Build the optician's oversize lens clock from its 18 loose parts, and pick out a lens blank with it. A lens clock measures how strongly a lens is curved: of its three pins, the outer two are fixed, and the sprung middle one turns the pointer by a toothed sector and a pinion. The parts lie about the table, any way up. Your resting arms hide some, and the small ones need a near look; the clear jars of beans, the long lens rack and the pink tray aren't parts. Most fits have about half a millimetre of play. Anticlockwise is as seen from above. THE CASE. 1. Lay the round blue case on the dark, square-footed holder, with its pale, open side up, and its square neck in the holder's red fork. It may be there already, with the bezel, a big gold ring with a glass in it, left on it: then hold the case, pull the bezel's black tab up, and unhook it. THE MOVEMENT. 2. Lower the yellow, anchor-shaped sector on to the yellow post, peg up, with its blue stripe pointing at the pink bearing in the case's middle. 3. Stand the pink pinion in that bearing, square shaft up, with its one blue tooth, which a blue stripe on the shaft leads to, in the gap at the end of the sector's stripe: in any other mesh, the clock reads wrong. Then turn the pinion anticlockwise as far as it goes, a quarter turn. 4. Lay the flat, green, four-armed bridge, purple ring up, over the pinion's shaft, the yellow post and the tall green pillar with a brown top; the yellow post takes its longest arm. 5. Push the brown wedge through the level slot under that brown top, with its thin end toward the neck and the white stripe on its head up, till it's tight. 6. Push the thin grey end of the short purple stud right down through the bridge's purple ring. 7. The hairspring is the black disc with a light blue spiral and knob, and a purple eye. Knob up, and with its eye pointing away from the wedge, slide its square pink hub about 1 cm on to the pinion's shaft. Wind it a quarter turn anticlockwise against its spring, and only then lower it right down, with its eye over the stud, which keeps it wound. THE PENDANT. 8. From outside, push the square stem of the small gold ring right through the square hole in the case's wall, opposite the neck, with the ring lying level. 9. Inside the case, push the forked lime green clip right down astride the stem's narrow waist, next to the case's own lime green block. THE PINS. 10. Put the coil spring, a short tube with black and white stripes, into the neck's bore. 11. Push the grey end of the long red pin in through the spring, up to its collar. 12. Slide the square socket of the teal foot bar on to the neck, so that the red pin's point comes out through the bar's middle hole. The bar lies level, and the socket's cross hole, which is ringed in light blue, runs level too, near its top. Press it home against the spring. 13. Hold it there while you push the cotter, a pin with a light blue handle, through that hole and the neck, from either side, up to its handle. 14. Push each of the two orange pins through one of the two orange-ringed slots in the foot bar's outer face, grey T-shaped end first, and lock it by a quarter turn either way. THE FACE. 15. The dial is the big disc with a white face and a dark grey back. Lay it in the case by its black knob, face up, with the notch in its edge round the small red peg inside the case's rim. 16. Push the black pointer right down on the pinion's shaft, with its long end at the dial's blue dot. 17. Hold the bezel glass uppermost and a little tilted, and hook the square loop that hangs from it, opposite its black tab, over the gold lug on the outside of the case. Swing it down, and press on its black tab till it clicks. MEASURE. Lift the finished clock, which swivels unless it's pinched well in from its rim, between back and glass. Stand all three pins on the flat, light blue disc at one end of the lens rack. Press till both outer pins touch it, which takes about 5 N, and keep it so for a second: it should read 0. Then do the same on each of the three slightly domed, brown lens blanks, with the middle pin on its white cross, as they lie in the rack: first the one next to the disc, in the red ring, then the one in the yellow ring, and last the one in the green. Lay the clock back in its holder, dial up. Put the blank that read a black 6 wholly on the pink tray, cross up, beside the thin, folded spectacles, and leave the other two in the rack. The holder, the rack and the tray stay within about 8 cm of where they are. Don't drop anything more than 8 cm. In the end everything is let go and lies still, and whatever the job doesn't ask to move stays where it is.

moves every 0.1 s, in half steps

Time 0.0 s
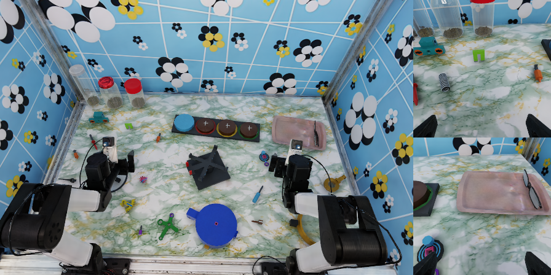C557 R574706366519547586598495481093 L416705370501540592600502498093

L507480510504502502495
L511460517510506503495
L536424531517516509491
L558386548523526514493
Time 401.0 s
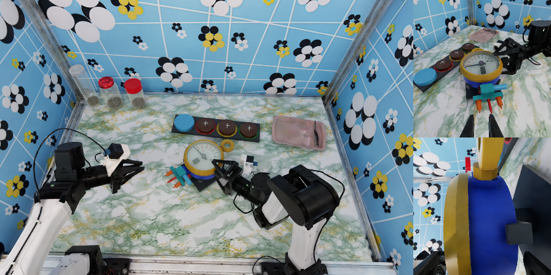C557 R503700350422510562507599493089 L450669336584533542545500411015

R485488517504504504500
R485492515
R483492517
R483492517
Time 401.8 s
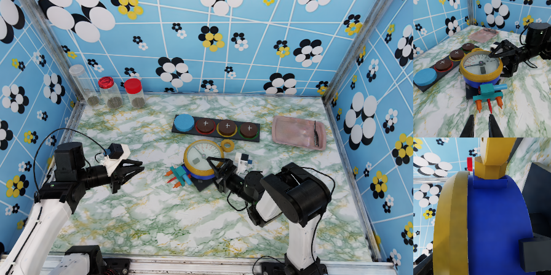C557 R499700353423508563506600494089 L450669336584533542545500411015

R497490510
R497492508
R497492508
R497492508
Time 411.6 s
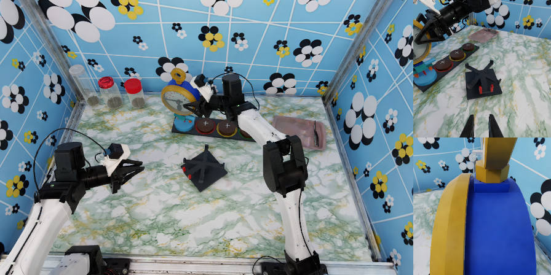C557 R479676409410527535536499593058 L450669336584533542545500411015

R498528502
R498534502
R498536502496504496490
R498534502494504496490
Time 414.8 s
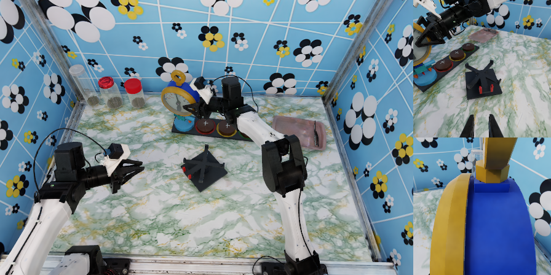C557 R479678409411526536537496593058 L450669336584533542545500411015

R502512500
R502512500
R502512500
R502516500
R502518500
R502518500
R502518500
R502518500
R502518500
R502518500
R502518500
R502518500
R502518500
R502518500
R502518500
R502518500
R500518500
R500518500
R502518500
R502518502
R502518502
R502518500
R502518500
R502518500
R500518500
R500518500
R502518502
R502518502
R502502502
R500488500
R502472500
R502456500
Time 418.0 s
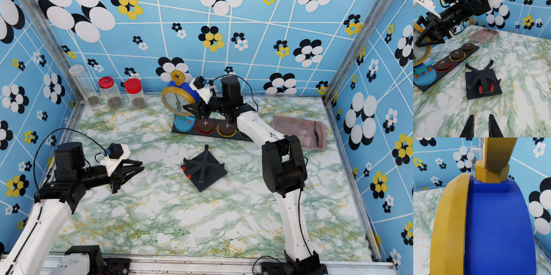C557 R479678409411528537538497593058 L450669336584533542545500411015

R500448498
R500442498
R500444498502496506490
R498446496505494508490
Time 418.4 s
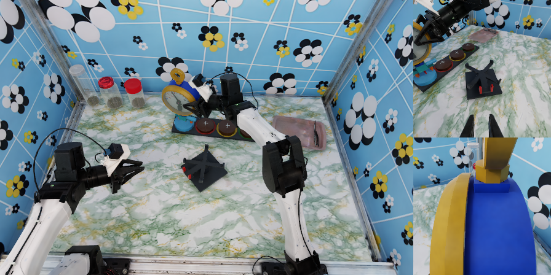C557 R479678410413532538540499592058 L450669336584533542545500411015

R496446496507492510490
R496446496507492510490
R496446496507492510490
R496446496509492511490
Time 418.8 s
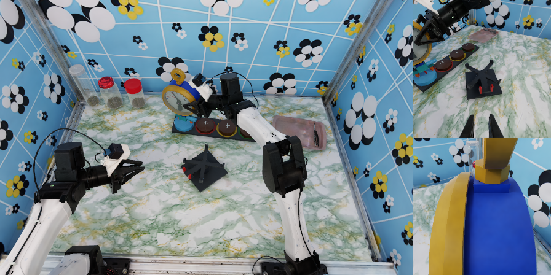C557 R480678409414534538540500592058 L450669336584533542545500411015

R494446496509492511490
R494450496509492511490
R494450496509492511490
R494450498511494511490
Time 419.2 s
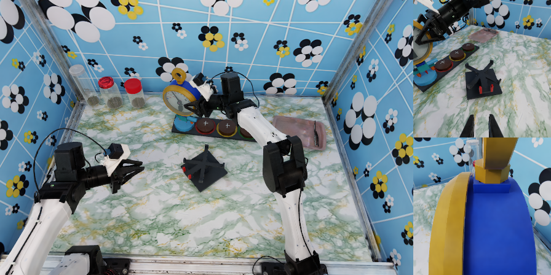C557 R480677409414534537540502592058 L450669336584533542545500411015

R490452499513494511490
R488454499515494509490
R488454499515494509490
R490456501515496507490
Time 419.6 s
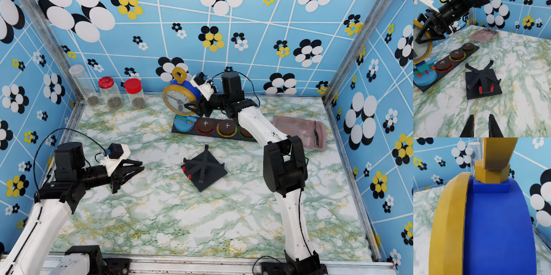C557 R480676409412533535539504592058 L450669336584533542545500411015

R492460503515496507490
R494466502514498505490
R496466504514500505490
R496468504512500503490
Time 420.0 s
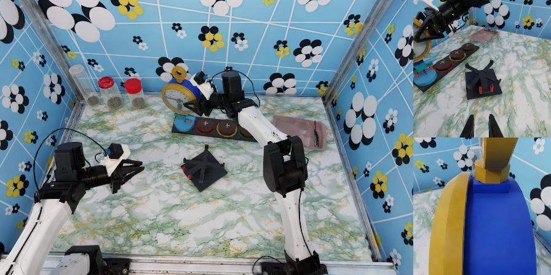C557 R480675409412531535538503593058 L450669336584533542545500411015

R498474504510500501490
R500480502508500501490
R500482502506500502490
R500486502
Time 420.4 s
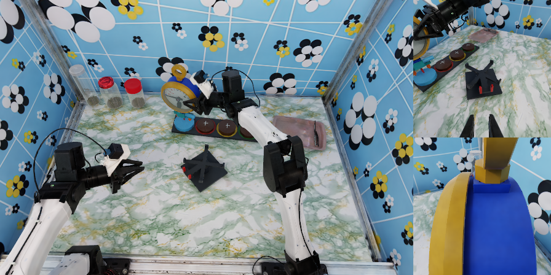C557 R479673410411529536538500593058 L450669336584533542545500411015

R500488500
R502490500
R502492500
R502492498
R500492498
R500494498
R500494498
R502492498
R502494498
R502494498
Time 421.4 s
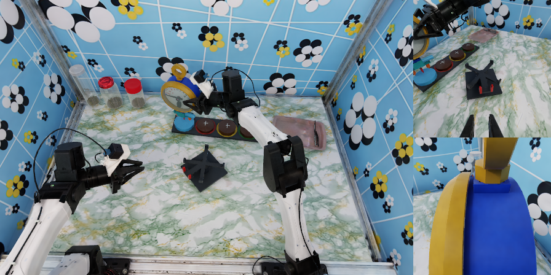C557 R479673410411529536538500593058 L450669336584533542545500411015

R500494498
R500496498
hold
hold
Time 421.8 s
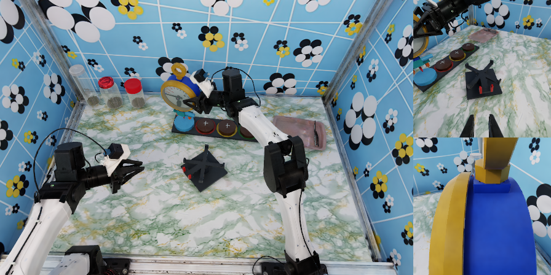C557 R479672410411528536538499593058 L450669336584533542545500411015

R500504500
R500504500
R500504500
R500504500
R520504496
R536502493
R557500486
R579500486
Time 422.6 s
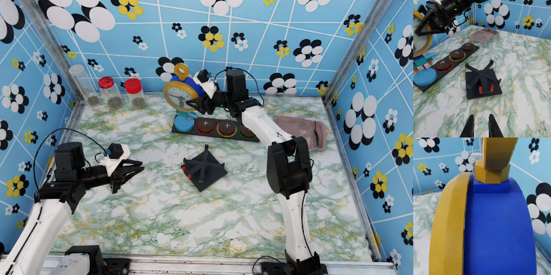C557 R484671408411528536537499593058 L450669336584533542545500411015

R585502487
R575504488
R557508486
R527514486
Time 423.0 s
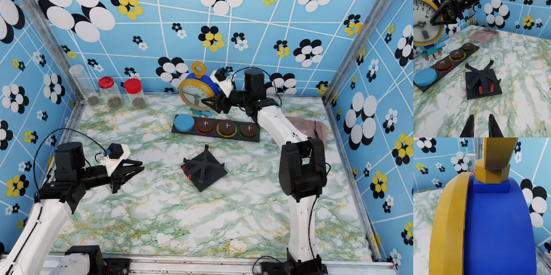C557 R497668408412528539540498592058 L450669336584533542545500411015

R519520485496494500490
R517524485494494500490
R521526484494496500490
R523526488494496500490
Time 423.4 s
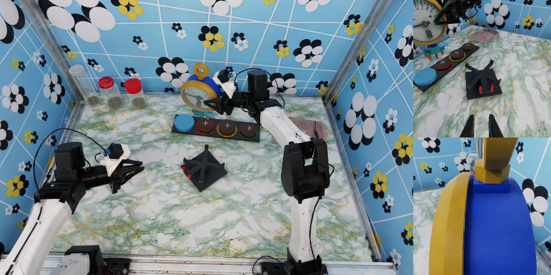C557 R499668406411527537538498592058 L450669336584533542545500411015

R525522492
R519526493
R513534491494498500490
R507538489494498500490
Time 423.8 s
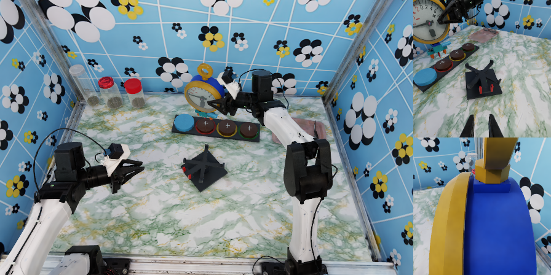C557 R501668406411527538538497592058 L450669336584533542545500411015

R503536492494498500490
R504530494494498500490
R504522494494498500490
R504522496494498500490
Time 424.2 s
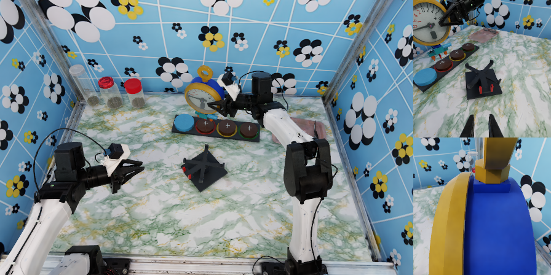C557 R502670405411527538538498592058 L450669336584533542545500411015

R504522494494498500490
R504522494494498500490
R504522496494498500490
R504516498
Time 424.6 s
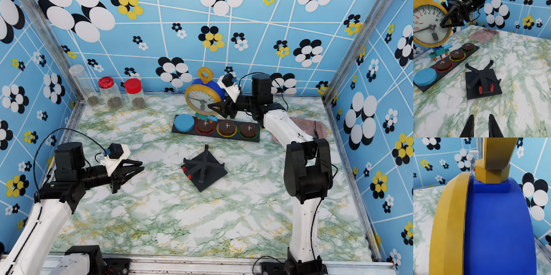C557 R502672405411527537538499593058 L450669336584533542545500411015

R502510500
R500510500
R498510500
R498510500
R498510500
R498510500
R498510500
R498510500
R498510500
R498510500
R496516502496500496490
R494522504495500492490
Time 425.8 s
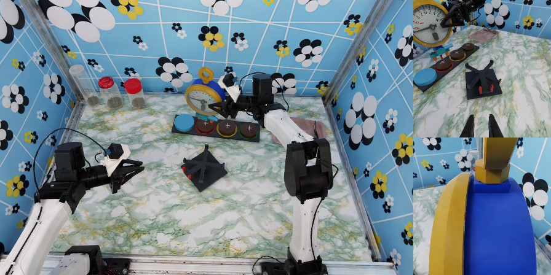C557 R502672404411528536537499593058 L450669336584533542545500411015

R494528504493500492490
R495530508495500492490
R495528510498502494490
R495526512
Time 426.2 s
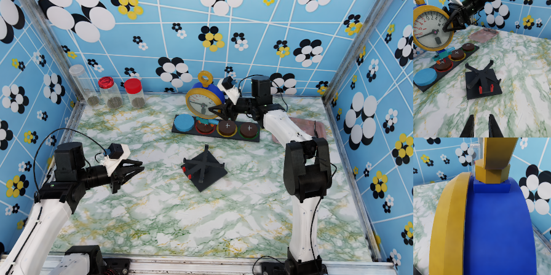C557 R502675404411530535537501593058 L450669336584533542545500411015

R495518510
R495524510
R495530510
R495532510
R495538510
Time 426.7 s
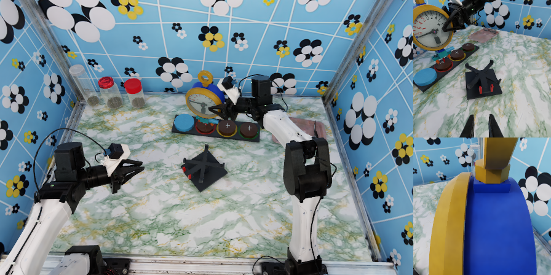C557 R502675404411530535537500593058 L450669336584533542545500411015

R495546508
R497546508
R496544506496502496490
R496544506494502494490
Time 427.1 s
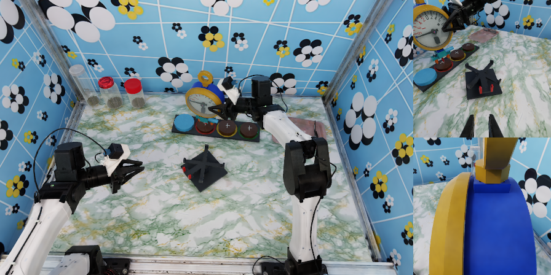C557 R502675405411529535536498593058 L450669336584533542545500411015

R496544506494502494490
R496544506494504494490
R496544506494504494490
R498542506494504494490
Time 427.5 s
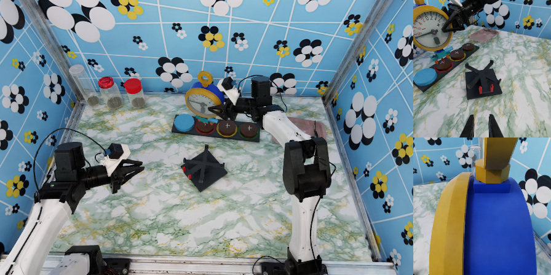C557 R502675405411528535536498593058 L450669336584533542545500411015

R498540504492504495490
R500540504492504495490
R500538502490504495490
R502532502492504495490
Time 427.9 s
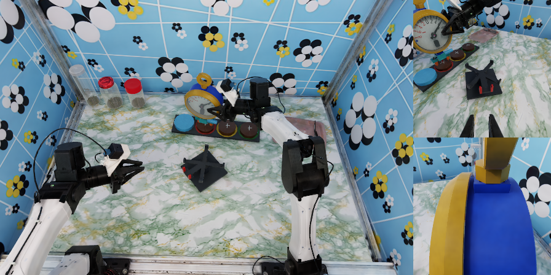C557 R501678405411528535535497594058 L450669336584533542545500411015

R504520500492504497490
R506516500492504497490
R506516500492504497490
R506514500492504497490
R506514500492504497490
R506514500492504497490
R506514500492504497490
R506512500494504496490
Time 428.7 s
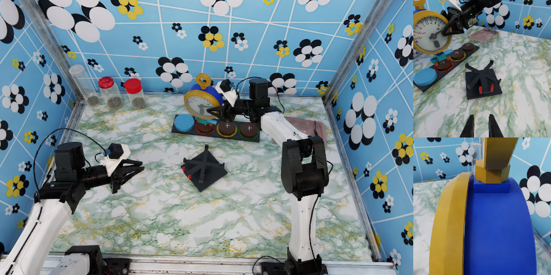C557 R501678405411529535535497593058 L450669336584533542545500411015

R506512500494504498490
R506512500494504498490
R506512500494504498490
R506512500494504498490
R506512500494502498490
R504512498
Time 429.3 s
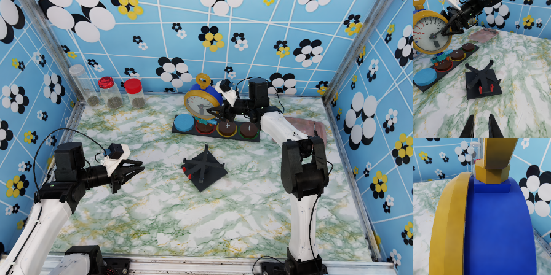C557 R501678405411529535536497593058 L450669336584533542545500411015

R502512498
R502512498
R502512498
R502516498
R500518498496500498490
R500518498
R500518498
R502518498
R502518498494502498490
R502518498494502498490
R502518498
R502518498
R502518498
R502518498
R502518498
R500518498
R502518498
R502518498
R502518498
R502518498
R502518498
R502518498
R502518498
R502518498
R502518498
R500518498
R502518498
R502518498
R502504498
R500488498
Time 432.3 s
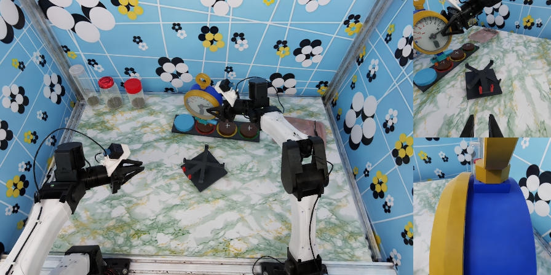C557 R500678405411530535536497593058 L450669336584533542545500411015

R502470498
R502452498
R502444496
R500438496
